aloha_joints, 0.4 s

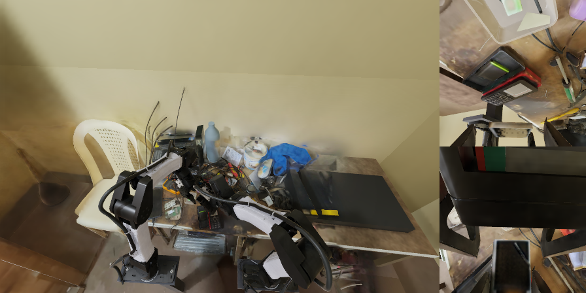R joints 40 82 43 -9 -13 -14, 258 37 105, 35 60 -72, 86 -50 0, 35. L joints -17 107 81 -72 26 -75, 276 67 104, -24 -37 -90, 86 -51 -2, 58. Camera -109 -62 845, 69 5 -72, 5 -100 -2
[-0.304, 1.865, 1.417, -1.262, 0.448, -1.313, 0.63, 0.697, 1.435, 0.747, -0.156, -0.234, -0.253, 0.38]

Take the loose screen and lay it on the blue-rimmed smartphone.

[-0.304, 1.865, 1.413, -1.259, 0.448, -1.313, 0.44, 0.697, 1.435, 0.747, -0.156, -0.234, -0.253, 0.31]
